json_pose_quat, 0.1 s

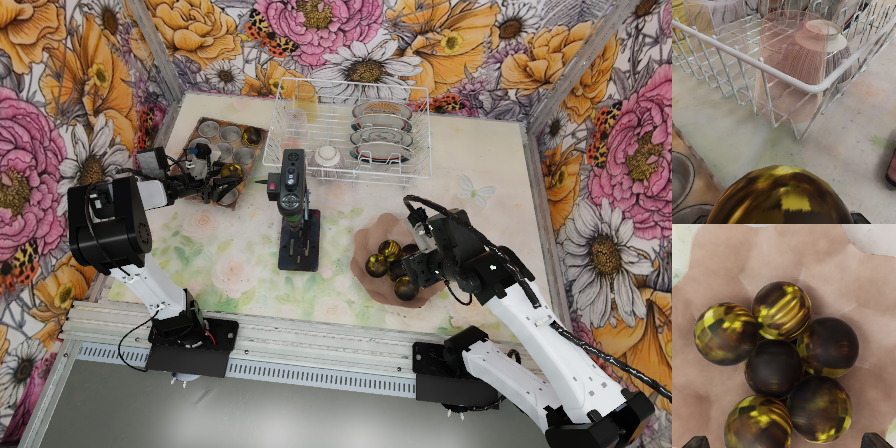R 180 -187 160, 40 26 -88, 55 -83 0, 69. L 387 290 107, 58 -75 -32, -77 -63 6, 57. Camera -133 -23 895, 46 3 -89, 10 -99 2
{"right": {"position": [0.180, -0.187, 0.160], "rotation": [0.070, -0.928, -0.280, -0.235], "gripper": 0.069}, "left": {"position": [0.387, 0.290, 0.107], "rotation": [0.274, 0.740, -0.331, 0.517], "gripper": 0.057}}

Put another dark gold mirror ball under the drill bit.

{"right": {"position": [0.177, -0.190, 0.156], "rotation": [0.068, -0.932, -0.277, -0.224], "gripper": 0.070}, "left": {"position": [0.404, 0.303, 0.107], "rotation": [0.248, 0.751, -0.331, 0.515], "gripper": 0.054}}
